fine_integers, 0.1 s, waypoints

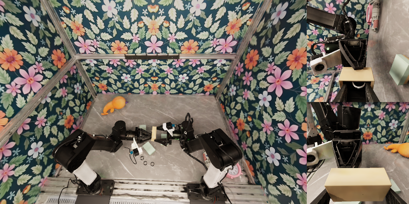R 260 -33 155, 3 100 -5, 100 -4 -2, 76. L 242 5 160, 2 -100 -9, -1 9 -100, 28. Camera -103 -46 853, 67 5 -74, 4 -100 -3
26018,-3319,15504,-12788,-12086,-11958,7564,24180,496,15958,-365,23178,-21143,2821

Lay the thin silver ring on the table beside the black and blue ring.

26216,-3460,15489,-12901,-12052,-12115,7382,24206,206,15863,-497,23308,-21086,2890
